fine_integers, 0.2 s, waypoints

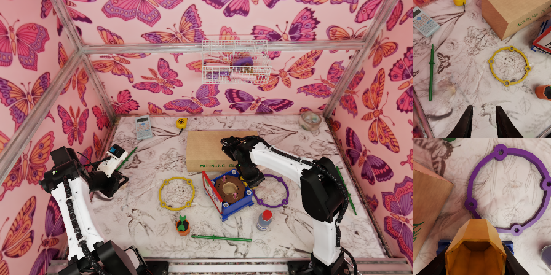R 317 -110 73, 13 -25 -96, -88 -48 1, 55. L 248 352 218, 54 -35 -77, -55 -84 0, 28. Camera -128 62 880, 64 1 -77, 0 -100 -1
31709,-11028,7295,25544,-15082,3690,5477,24781,35192,21803,26634,-7929,9674,2773

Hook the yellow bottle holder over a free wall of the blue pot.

32017,-10915,6576,25611,-15285,3494,1421,24785,35179,21816,26616,-7943,9692,2760
